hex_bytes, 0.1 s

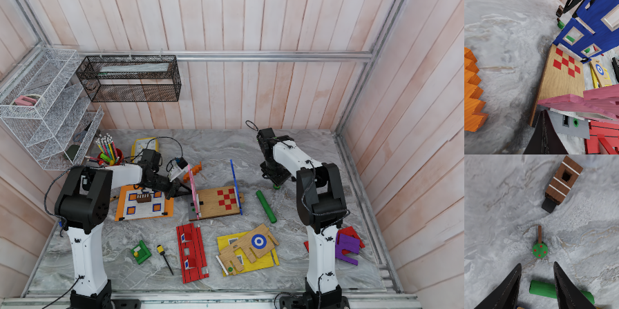R 171 818 552, 21 96 17, 58 2 -81, 45. L -165 843 511, 81 58 5, 36 -45 -82, 1. Camera 877, 0 77 64, 100 0 0

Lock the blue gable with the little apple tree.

7EE8078387EE7F57FA87A800800800800800800FBA
